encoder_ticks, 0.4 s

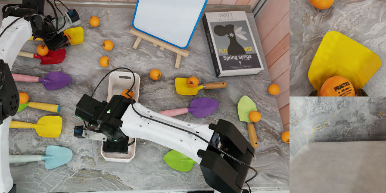R joints 60 110 85 -64 1 -26, 183 7 69, 0 0 -100, 100 -8 0, 50. L joints -5 143 124 -47 19 52, 569 197 33, 35 -36 -87, -85 -51 -12, 48. Camera -4 0 856, 38 -10 -92, -4 -100 9
2726,3302,3011,1321,2057,1756,50,1990,3676,3462,1511,2265,2635,48

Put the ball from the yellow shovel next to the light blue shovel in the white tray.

2709,3271,3062,1225,2062,1746,49,1989,3684,3467,1510,2260,2637,35
